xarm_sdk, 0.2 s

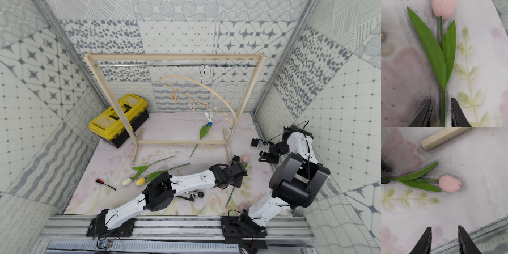R 299 -445 108, 14 27 -95, 90 -44 1, 34. L 216 -317 19, 25 -57 -78, -50 -77 40, 26. Camera -40 -58 794, 63 0 -78, 0 -100 0
right.set_servo_cartesian([298.5, -444.6, 108.5, 179.5, -17.9, 64.3])
right.set_gripper_position(311)
left.set_servo_cartesian([216.5, -316.7, 19.5, 152.7, -28.6, -19.0])
left.set_gripper_position(237)

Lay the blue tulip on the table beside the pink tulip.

right.set_gripper_position(317)
left.set_servo_cartesian([232.6, -288.4, 65.4, 153.9, -28.2, -19.6])
left.set_gripper_position(241)
